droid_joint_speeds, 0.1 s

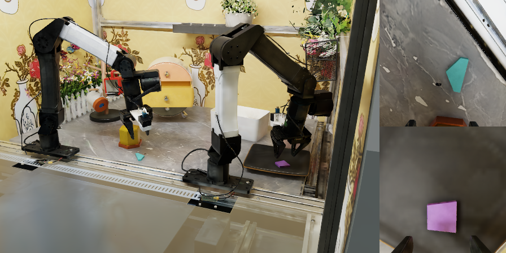R joints -51 89 52 -54 -15 -88, 187 -470 61, 19 16 -97, 61 -79 -1, 58. L joints -68 95 64 -52 0 66, 120 15 82, 5 -11 -99, -73 67 -11, 48. Camera -887 -568 528, 87 34 -34, 37 -93 0

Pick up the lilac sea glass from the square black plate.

[0.00, 0.00, 0.00, 0.00, 0.00, 0.00, 0.39, -0.05, 0.10, 0.02, 0.02, -0.01, 0.04, 0.49]
